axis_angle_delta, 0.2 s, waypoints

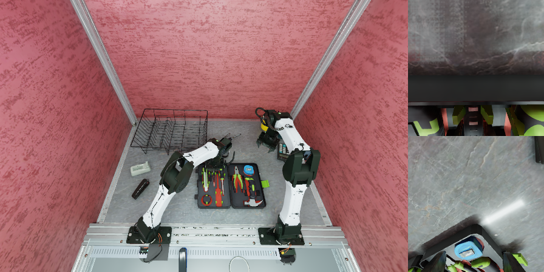R 413 -285 128, 0 0 -100, -58 -82 0, 55. L 329 -2 23, 1 0 -100, 0 -100 0, 16. Camera -113 58 898, 62 0 -78, 1 -100 1

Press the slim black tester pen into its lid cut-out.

right position: 1.2 2.1 -0.5; rotation: -0.39 -0.54 -0.74 3.3; gripper: 4.8
left position: 0.1 -0.1 0.2; rotation: -0.71 -0.70 -0.01 0.8; gripper: 2.8
